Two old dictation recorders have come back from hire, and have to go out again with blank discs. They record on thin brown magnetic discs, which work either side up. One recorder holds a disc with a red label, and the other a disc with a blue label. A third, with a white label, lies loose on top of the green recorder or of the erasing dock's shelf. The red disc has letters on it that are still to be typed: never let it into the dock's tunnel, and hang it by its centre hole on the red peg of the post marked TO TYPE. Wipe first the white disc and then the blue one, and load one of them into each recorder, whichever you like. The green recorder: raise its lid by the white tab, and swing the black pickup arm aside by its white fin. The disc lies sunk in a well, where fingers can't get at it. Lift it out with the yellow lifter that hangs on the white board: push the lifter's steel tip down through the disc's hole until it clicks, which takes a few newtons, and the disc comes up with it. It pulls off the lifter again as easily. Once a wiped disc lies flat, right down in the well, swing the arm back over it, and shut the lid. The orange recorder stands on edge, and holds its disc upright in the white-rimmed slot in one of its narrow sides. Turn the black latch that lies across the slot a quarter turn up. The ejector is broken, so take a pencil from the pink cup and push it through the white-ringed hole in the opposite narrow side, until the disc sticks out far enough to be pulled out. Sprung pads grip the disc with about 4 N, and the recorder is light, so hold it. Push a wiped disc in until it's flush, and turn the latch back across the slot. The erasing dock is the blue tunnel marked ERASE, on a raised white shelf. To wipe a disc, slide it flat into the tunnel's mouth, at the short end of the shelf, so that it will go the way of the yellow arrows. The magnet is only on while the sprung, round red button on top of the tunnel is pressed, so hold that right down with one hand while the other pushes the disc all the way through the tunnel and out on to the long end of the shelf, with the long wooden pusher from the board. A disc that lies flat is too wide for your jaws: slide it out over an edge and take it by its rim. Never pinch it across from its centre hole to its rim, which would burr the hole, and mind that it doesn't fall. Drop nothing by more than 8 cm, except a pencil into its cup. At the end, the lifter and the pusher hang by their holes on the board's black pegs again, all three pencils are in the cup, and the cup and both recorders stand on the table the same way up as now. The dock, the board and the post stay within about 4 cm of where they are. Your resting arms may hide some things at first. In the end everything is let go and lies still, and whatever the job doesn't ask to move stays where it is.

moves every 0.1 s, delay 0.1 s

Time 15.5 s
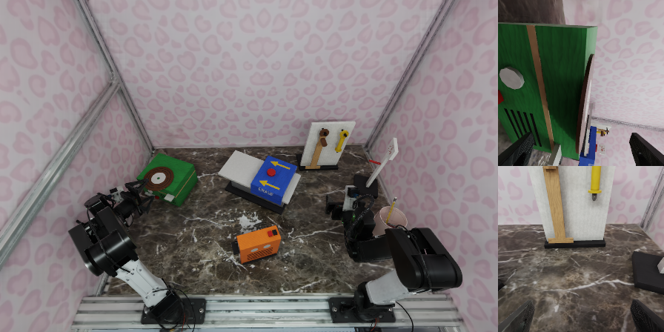C551 R591697373501524597600499500092 L402691378545514588501401515093

L502477504518502499500
L503479502514502501500
L504481500510501502500
L504481499508501504500
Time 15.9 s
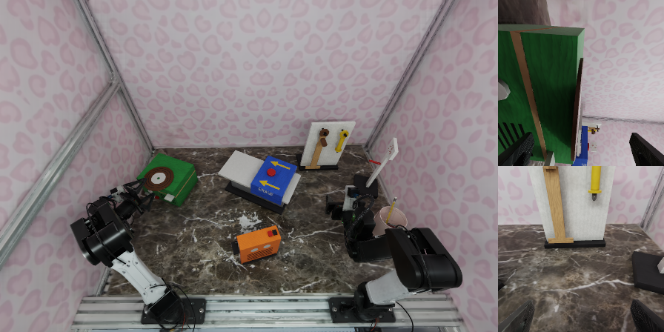C551 R591697373501524597600499500092 L401688379546503589496400505093

L503486499506501504500
L503489500505501504500
L503492500504500503500
L502493500503500503500
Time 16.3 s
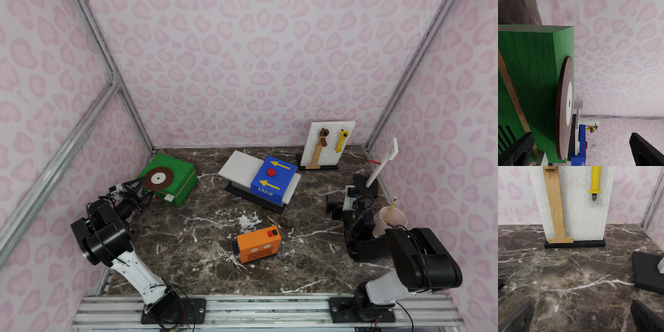C551 R591697373501524597600499500092 L401686379547500589498400501093

L501496500
L500497500
L500497500
L500497500
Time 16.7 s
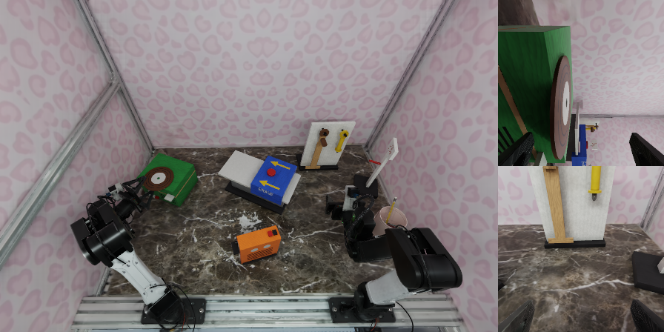C551 R591697373501524597600499500092 L402686378547500589499400500093

L500497500
L500497500
L500498500
hold
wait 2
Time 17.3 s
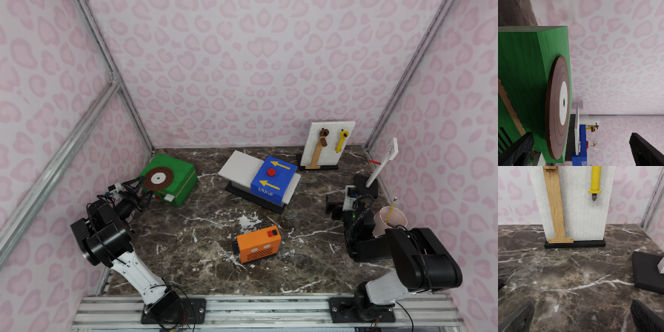C551 R591697373501524597600499500092 L402685378547500589500400500093

hold
R490495498499497508500 L499506503500499500460
R480490496498495515500 L499512505500499500460
R473484493498493522500 L499518506499499500460
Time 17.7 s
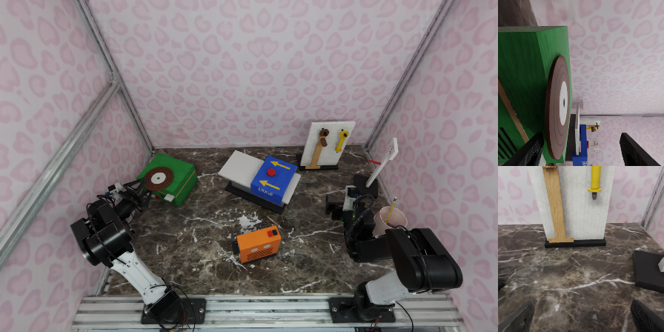C551 R590696372499525597600503500092 L402685379547500589501400499054

R468481493497491525500 L498524507499500500476
R468484492495491527500 L497522506499500499486
R467486492493490527500 L497514505
R467485492492490528500 L497506504
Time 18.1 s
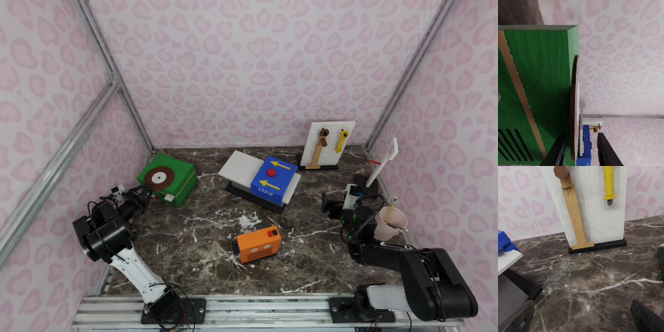C551 R582690370487523596597524507092 L402690379547501588500400501031

R467484491492490528500 L497503504
R467482491492491528500 L496504504
R467481490492491527500 L496504504
R467479490491491527500 L497505503500499500469
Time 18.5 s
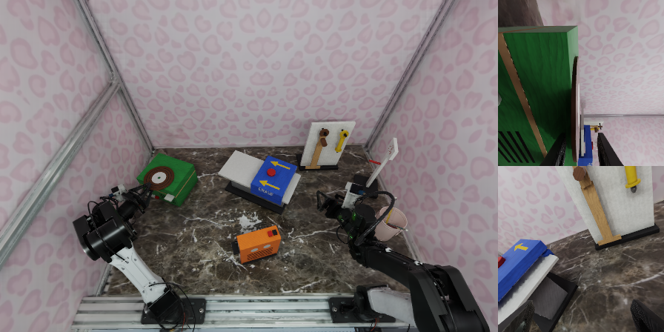C551 R572684367471523593585551513092 L402690380547500588501400500031

R468477489491491527500 L499503502500499499469
R469475488491490527500 L499502501500500499489
R469475487491490527500
R469474487491490527500
